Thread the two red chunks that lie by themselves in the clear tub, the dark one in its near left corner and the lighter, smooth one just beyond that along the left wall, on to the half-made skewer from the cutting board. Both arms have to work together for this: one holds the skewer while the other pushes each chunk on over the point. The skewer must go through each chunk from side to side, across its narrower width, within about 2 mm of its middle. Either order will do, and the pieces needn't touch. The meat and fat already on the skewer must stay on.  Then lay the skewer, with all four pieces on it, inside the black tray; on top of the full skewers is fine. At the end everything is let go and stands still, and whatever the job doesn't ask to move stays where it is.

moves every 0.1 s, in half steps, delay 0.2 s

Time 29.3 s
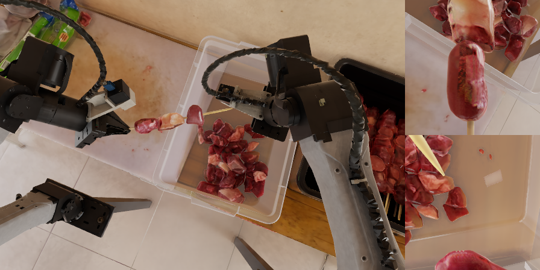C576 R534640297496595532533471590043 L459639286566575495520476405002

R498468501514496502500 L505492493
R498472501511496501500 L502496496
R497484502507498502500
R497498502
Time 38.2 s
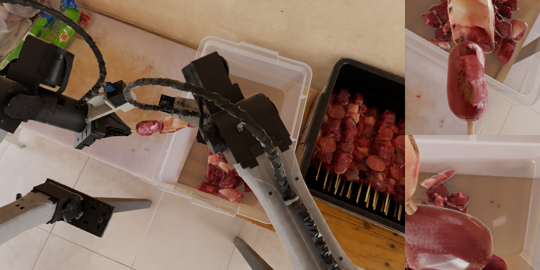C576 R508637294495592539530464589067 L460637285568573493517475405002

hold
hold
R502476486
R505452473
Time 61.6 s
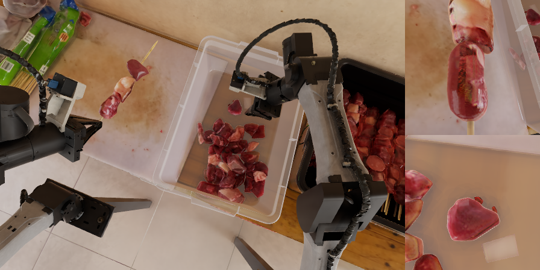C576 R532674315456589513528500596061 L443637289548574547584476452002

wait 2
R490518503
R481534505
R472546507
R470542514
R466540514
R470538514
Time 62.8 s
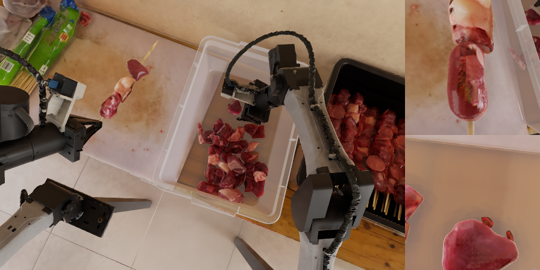C576 R527686315456589512529501596061 L443637289548574547584476452002

R492506506
R492504503
R494504502
R493504501
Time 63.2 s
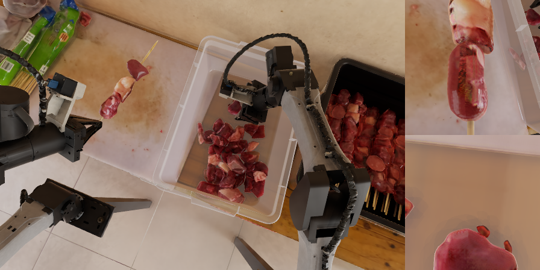C576 R527687316456589513529500596061 L443637289548574547584476452002

R493504501
R496502501
hold
hold
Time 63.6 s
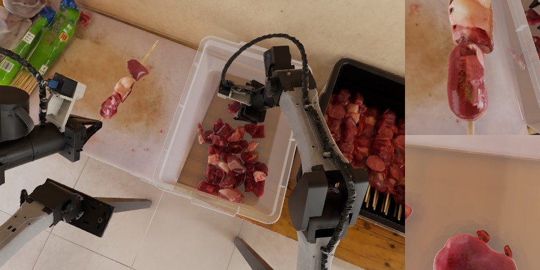C576 R525687316457589513529500596061 L443637289548574547584476452002

hold
hold
hold
hold
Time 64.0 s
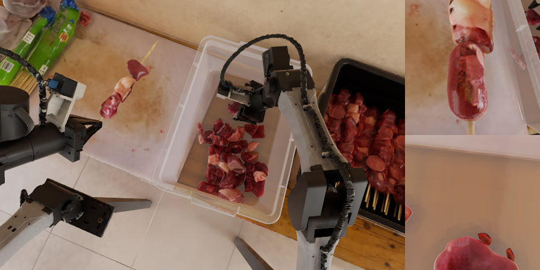C576 R525688316457589513529500596061 L443637289548574547584476452002

R501498502500500500495
R501498502500500500495
R501498502500500500491
R501496502501500502491
R500496503501500502491
R500496503501500502491
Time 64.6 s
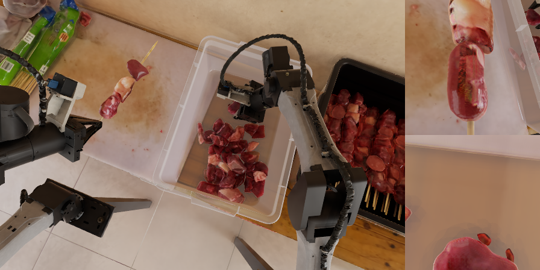C576 R525688316457589513529500596050 L443637289548574547584476452002

R498496501501500502491
R498498501501500502491
R498498501500500500491
R499498498500500500491
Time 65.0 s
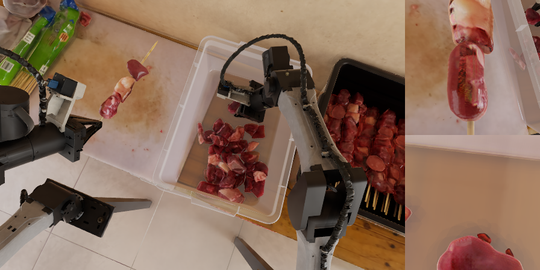C576 R525688316457589513529500596036 L443637289548574547584476452002

R500498500500500500491
R500498500500500500491
R500498500500500500491
R500498500500500500492
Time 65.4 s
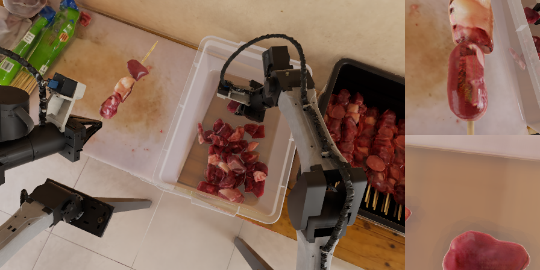C576 R525688316457589513529500596028 L443637289548574547584476452002

R500498500500500500493
R500498500500500500495
R500498500501500502495
R500498503501500502506
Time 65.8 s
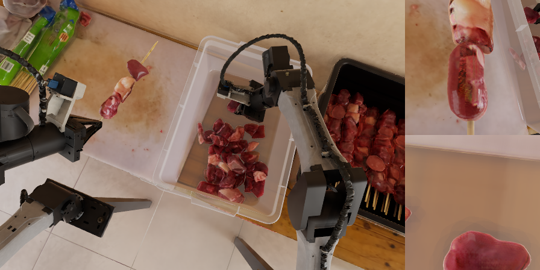C576 R525688316457589513529500596026 L443637289548574547584476452002

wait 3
R499498498500512500500
R498498497500524500500
R498498497500536500500
R499498498502542499500
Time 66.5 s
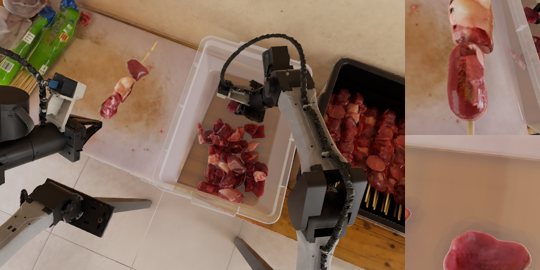C576 R526688316457589515535501594026 L443637289548574547584476452002

R498496501502544496500
R497496502501546494500
R497496502501534494500
R497498500501522494500
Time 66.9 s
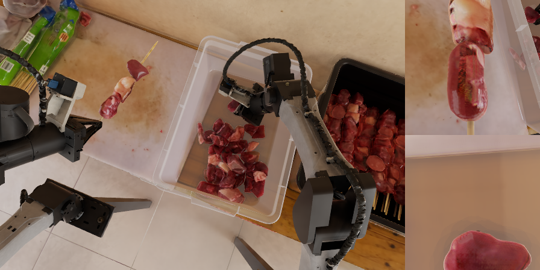C576 R526688315460589523551501586026 L443637289548574547584476452002

R499498498501512494500
R499498498503506495500
R500498500503504495540
R500498500503502495540
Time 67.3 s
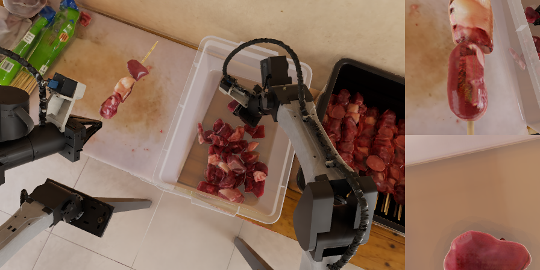C576 R526688315462589525558502581034 L443637289548574547584476452002

R500498500503502495525
hold
R505498496
R505498496
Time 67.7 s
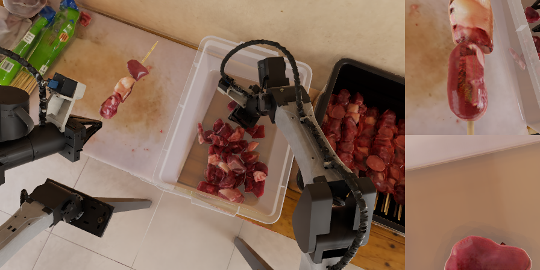C576 R525688315463589527558500581067 L443637289548574547584476452002

R505498496
R505498496
R505498496
R503496498
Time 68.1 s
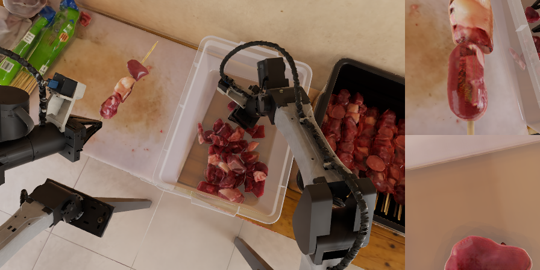C576 R525688315464589527559499581067 L443637289548574547584476452002

R503496498
R500498497
R500496497
hold
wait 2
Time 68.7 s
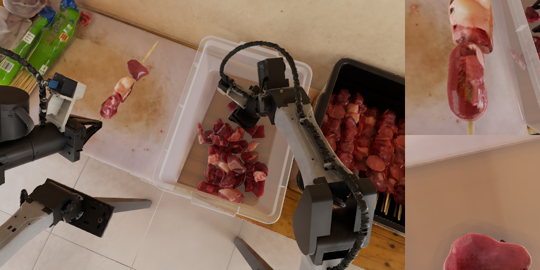C576 R526688315465590527559499581067 L443637289548574547584476452002

hold
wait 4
R496498508501486502500
R496498514501474502500
R492498519501462502500
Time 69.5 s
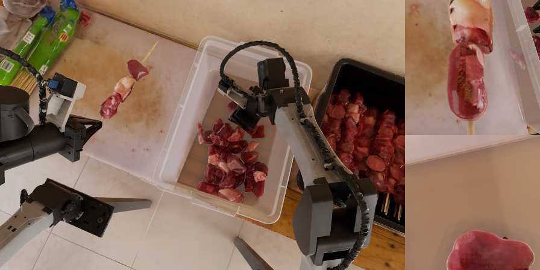C576 R526688314465590526558500581067 L443637289548574547584476452002

R489516521500454503500
R492540506493452501500
R492550493487452500500
R493544485488464501500
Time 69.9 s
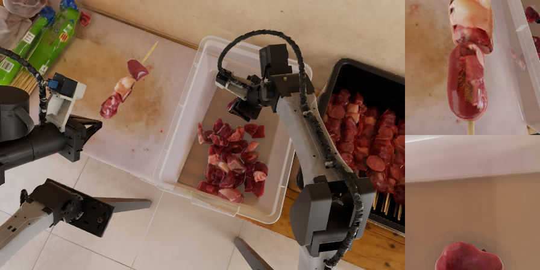C576 R524682321461589524543495590067 L443637289548574547584476452002

R494536482490476503500
R495532481491486502500
R495528491494490502500
R496528498495492504500
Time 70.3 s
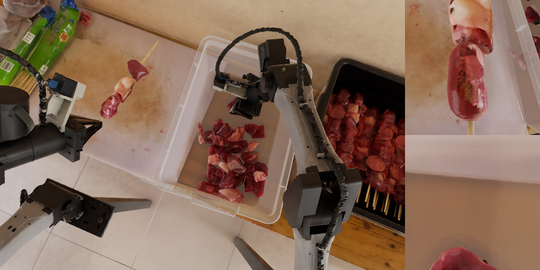C576 R523684319459590516531498595067 L443637289548574547584476452002

R496526501498494504500
R497526500497496502500
R499522498
R500514500
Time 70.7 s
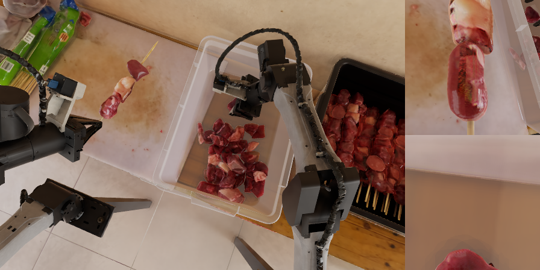C576 R523686319457589514529498596067 L443637289548574547584476452002

R500506503
hold
hold
hold
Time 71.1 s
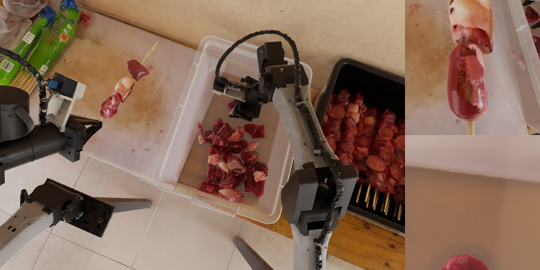C576 R523688319457589513528500596067 L443637289548574547584476452002

hold
R503500498
R506500498
R506500498500500500495
R506500498500500500495
R505500496500500500491
R502500496500500500491
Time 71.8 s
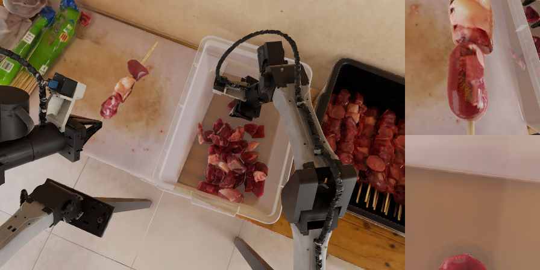C576 R523688319457589513528499596063 L443637289548574547584476452002

R502500496500500500491
R501500494498500501491
R501500492497500500491
R501500492496500498491
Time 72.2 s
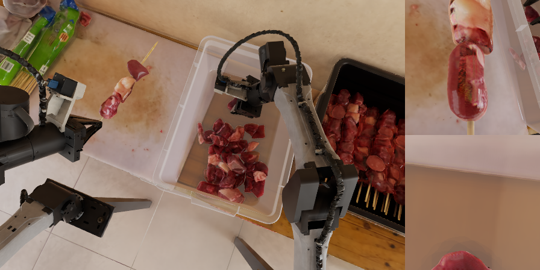C576 R523688320456589514528499596050 L443637289548574547584476452002

R501500492498500497491
R502500493498500497491
R504500492498502497491
R505500493498502497495
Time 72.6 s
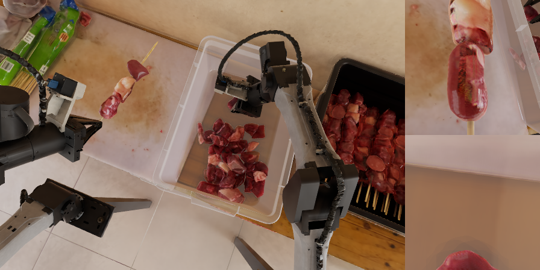C576 R523688320455588514528499596044 L443637289548574547584476452002

R505500493498502497495
R505500496498502497495
R505500496498500497506
R505500496
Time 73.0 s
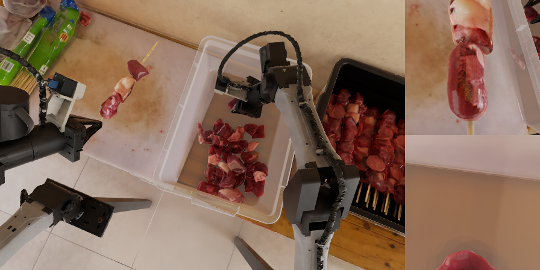C576 R523688320456588514528499596044 L443637289548574547584476452002

R503500498
hold
hold
R499500506
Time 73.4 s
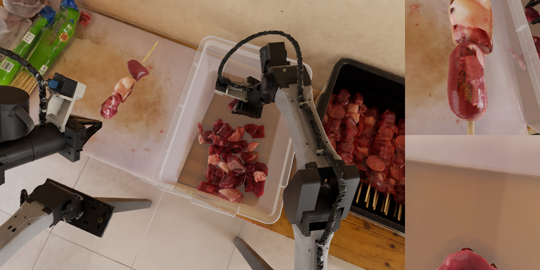C576 R524688319457589513528500596044 L443637289548574547584476452002

R498500507
R496500508
R496500511
R495500509
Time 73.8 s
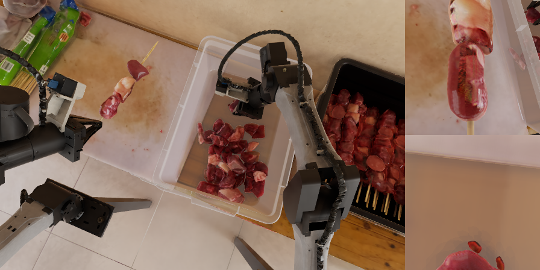C576 R525688318458590512529501596044 L443637289548574547584476452002

R495500509
R495500509
R500474500512502506500
R504448492519504508500
R511414476527506509500 L515500496500520500498
R513378472537506512500 L527500492500542500498
R521342475554510516500 L544500485500568500498
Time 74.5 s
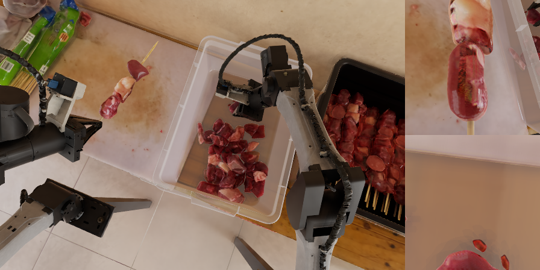C576 R526686312457589513529500596044 L443637289549574546583477449002

R528320481566510519500 L558494480500588497498
R530318476572512520500 L568488470503602495498
R530326476572510520500 L570486463504608492498
R519336475569510520500 L562486459504602489498
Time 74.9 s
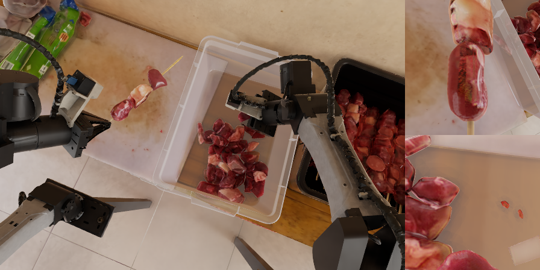C576 R531665304454581537536479591044 L451639290560577523560476423002

R509342475565508518500 L555484457503594488498
R480360485555506515500 L537482460501568489498
R461376495547504514500 L523484461500544490498
R465414504533502512500 L511486466497524490498
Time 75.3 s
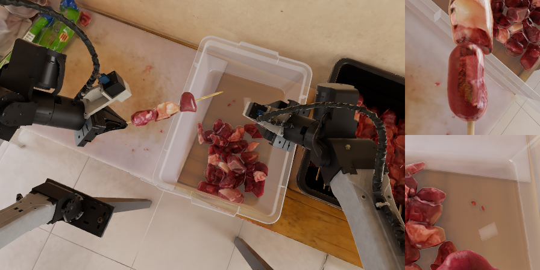C576 R534647299452567557542460582044 L458639289565576501528477407002

R474446505520502510500 L506488469494514492498
R489466506514502504500 L507488474494510492498
R495470504512502503500 L507488474492508493498
R494472502512500503500 L507488479492506493498
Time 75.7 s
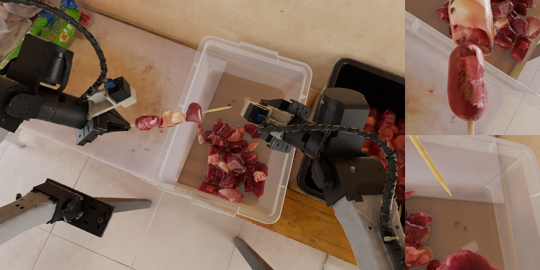C576 R530639299450560563544455578044 L459639287566575497520478405002

R494472502512500503500 L504490486495504494498
R496472501511500501500 L502492493
R497474500510500503500 L500498497
R497482500506500501500
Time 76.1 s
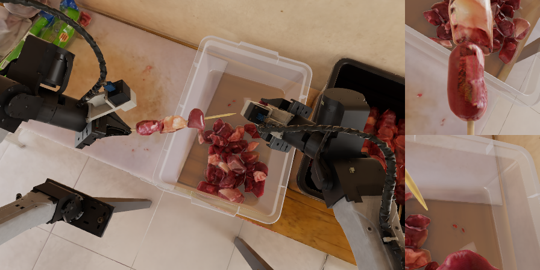C576 R530638300450558564545453576044 L460638285568573493517475405002

R499496498
R499504498
R500506500
R500506500
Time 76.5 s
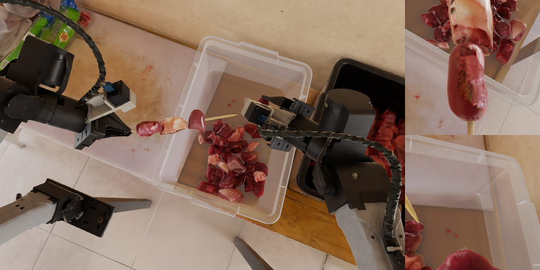C576 R529635300450556566544451575044 L460637284568573493517475405002

R500504500
R500506500
R500506500
R500506500
R500504500
R500504500
R492506496
R483506491498502501500
R477506487
R477502487
R488488494504506502500
R498478501508506501500
R505478503508506501500
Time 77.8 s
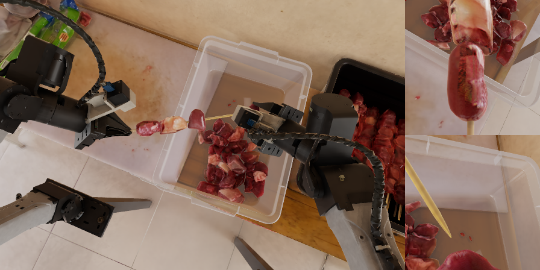C576 R525638297449558563544455577044 L460637285568573493517475405002

R507482505507504499500
R505484503507504499500
R505484503507502499500
R504486502506502501500
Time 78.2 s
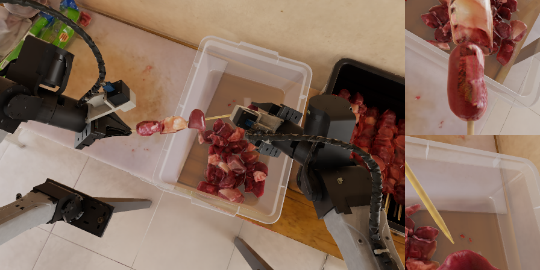C576 R525638298450557565546454576044 L460637285568573493517475405002

R504488502
R503494500
hold
hold
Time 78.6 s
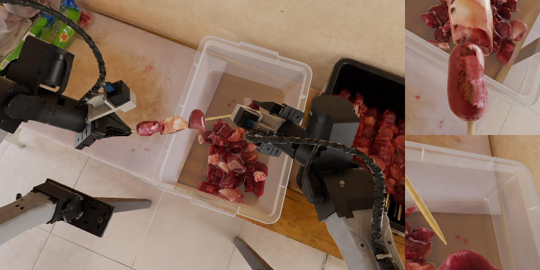C576 R525636298450556566546452575044 L460637285568573493517475405002

hold
R494502499
R486502498
R482502496
R475500497
R480498498
R490496500
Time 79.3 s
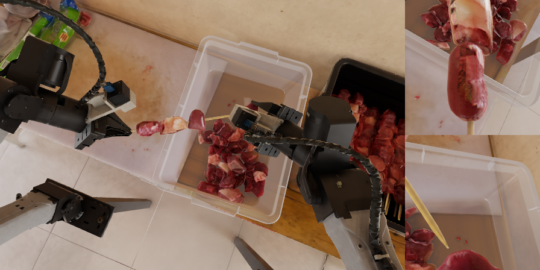C576 R523636297450556566546452575044 L460637285568573493517475405002

R493496501
R493496501
R492496499
R492496499
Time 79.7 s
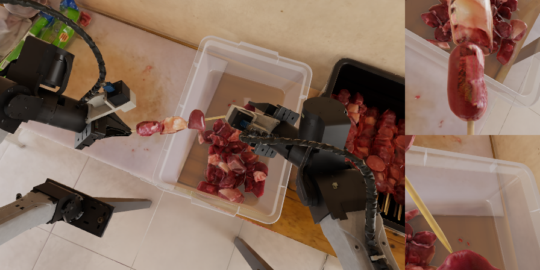C576 R523636297451556567547453575044 L460637285568573493517475405002

R494496499
R494496499
R494496499
R496496498
R496496498
R497496500
R497498500
R497498500
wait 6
R504498499
R510498500
R514500502
R518502504
R517502505
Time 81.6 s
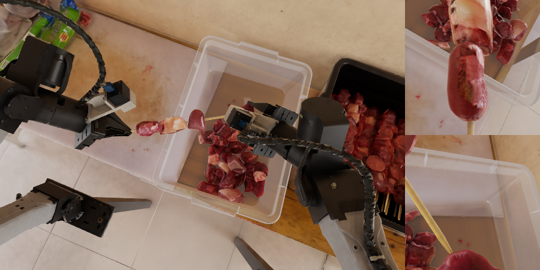C576 R522636297450556566547453575044 L460637285568573493517475405002

R512504503
R511504504
R511504504
R511504504
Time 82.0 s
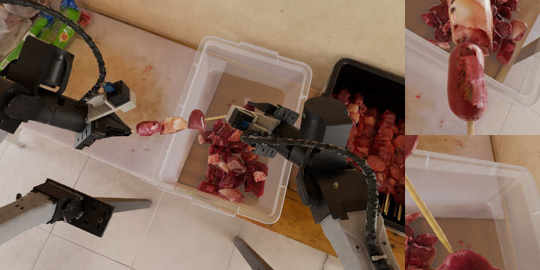C576 R522636297449555566546453575044 L460637285568573493517475405002

R514504504
R511504504
R511506504
R508506504
R505506503
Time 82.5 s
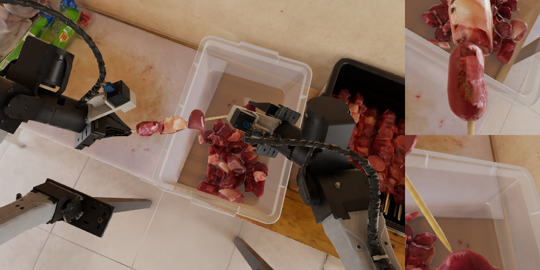C576 R523636297449555566546452575044 L460637285568573493517475405002

R504506502
R501504502
R501504502
R501504502
R501504502
R501504502
R501504502
R501504502
R501504502
hold
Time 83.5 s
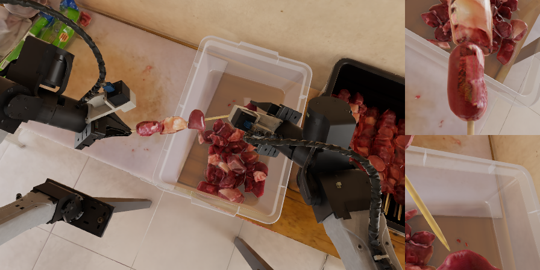C576 R524636298450555566546452575044 L460637285568573493517475405002

hold
hold
hold
hold
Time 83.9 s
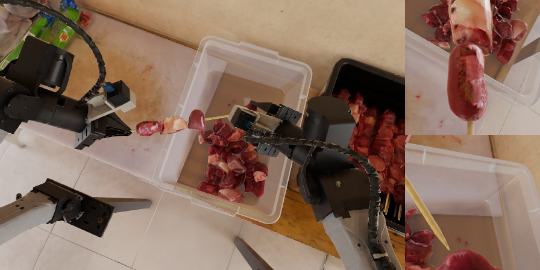C576 R524636298450556566546452575044 L460637285568573493517475405002

hold
hold
R500504500
R501508502
R501508502
R501508502
R501504502
R501504502
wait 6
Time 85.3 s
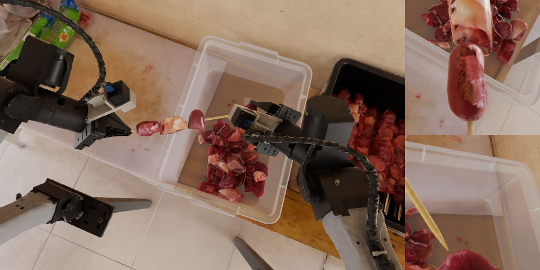C576 R524637298450556566546452575044 L460637285568573493517475405002

R500504497
R500506497
R500506497
R499506496
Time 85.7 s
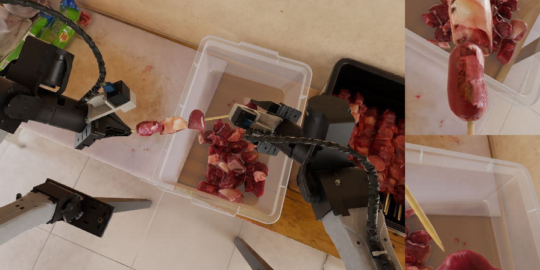C576 R524637298450555567546452574044 L460637285568573493517475405002

R499502498
hold
hold
hold
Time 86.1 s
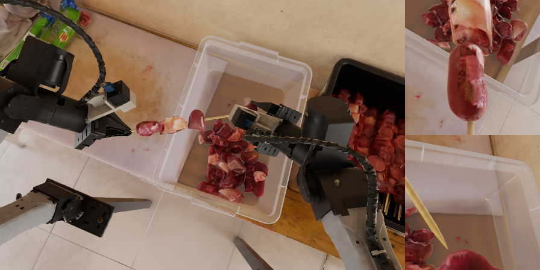C576 R524637298450556566546452575044 L460637285568573493517475405002

R493498498
R488498497
R482498496
R482498496
R483498498
R490498497
R494498499
R496498498
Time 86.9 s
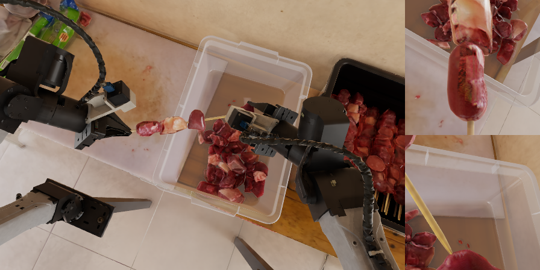C576 R522637298450556566545452575044 L460637285568573493517475405002

R496498498
R496498498
R497496500
R500494500
R500494500
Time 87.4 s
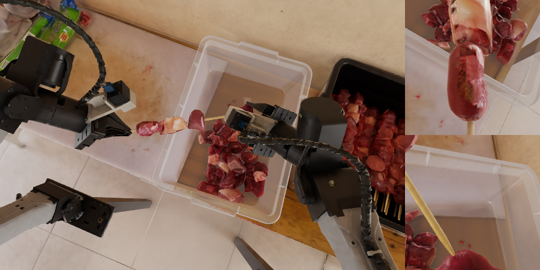C576 R522638298450556566546452575044 L460637285568573493517475405002

R500494500
R500494500
R500494500
R500494500
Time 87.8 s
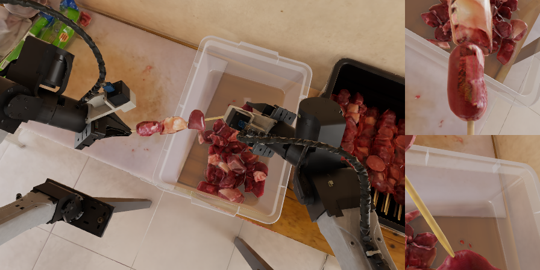C576 R522638298451556566546453575044 L460637285568573493517475405002

R494494499
R488494497
R482494496
R482494496
R479494496
R479494496
R485492497
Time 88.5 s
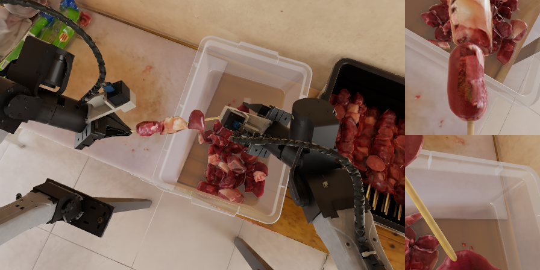C576 R519638297451557566546452575044 L460637285568573493517475405002

R492494496
R496492498
R499494498
R499492498
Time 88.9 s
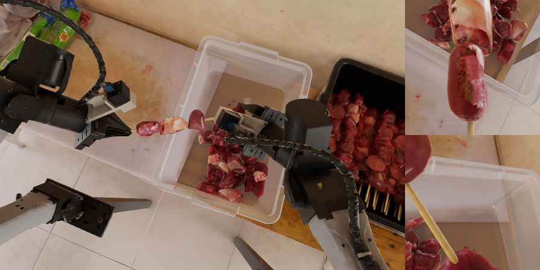C576 R518638297451557566546453575044 L460637285568573493517475405002

R499492498
R499494498
R499494498
R499494498
R497496500
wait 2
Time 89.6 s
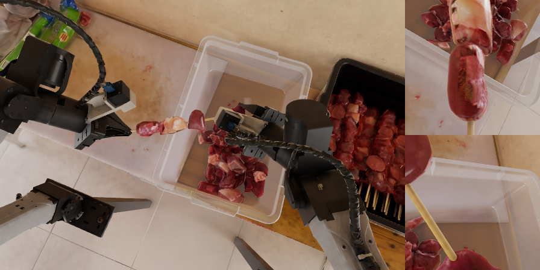C576 R518638297451556567546452575044 L460637285568573493517475405002

hold
R476498496
R454498493
R434496491
R423494489
R441492493
R456490496502496506500 L502498506
